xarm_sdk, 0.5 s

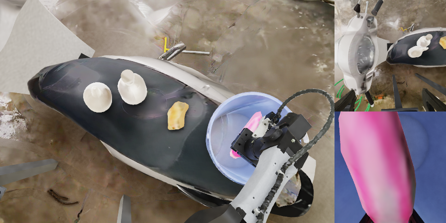R 420 -395 1018, -1 2 -100, -19 -98 -2, 46. L 275 271 1321, 49 -1 -87, -3 -100 -1, 93. Camera 280 -104 1853, 16 -6 -99, 44 -89 13
right.set_servo_cartesian([419.6, -395.3, 1018.2, -179.1, 0.9, -10.7])
right.set_gripper_position(421)
left.set_servo_cartesian([274.7, 271.5, 1321.4, -179.6, -29.0, -1.8])
left.set_gripper_position(850)

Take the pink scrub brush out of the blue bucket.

right.set_servo_cartesian([403.4, -316.9, 1111.4, -181.0, 1.2, -9.3])
right.set_gripper_position(10)
